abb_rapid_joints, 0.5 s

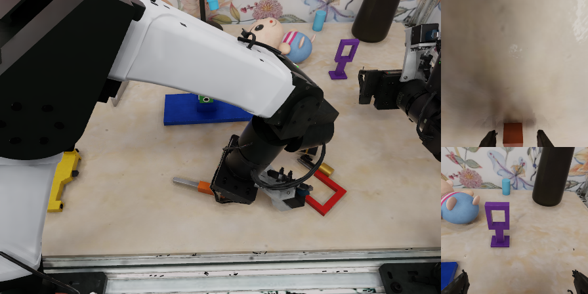R joints 0 89 16 58 0 -2, 378 -308 102, 96 -1 -26, 0 -100 3, 93. L joints -66 119 83 -68 -13 41, 168 25 21, 11 31 -94, -95 31 0, 35. Camera -111 36 481, 63 -1 -77, -2 -100 -1
T_ROB_R: MoveAbsJ [-0.2,89.4,16.1,57.7,0.4,-1.9], vmax, fine, tool0;
T_ROB_R: g_MoveTo 93.4;
T_ROB_L: MoveAbsJ [-65.9,118.7,83.2,-68.3,-12.7,41.1], vmax, fine, tool0;
T_ROB_L: g_MoveTo 35.4;

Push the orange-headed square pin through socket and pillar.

T_ROB_L: MoveAbsJ [-65.6,119.4,82.9,-68.1,-13.0,41.2], vmax, fine, tool0;
T_ROB_L: g_MoveTo 34.8;
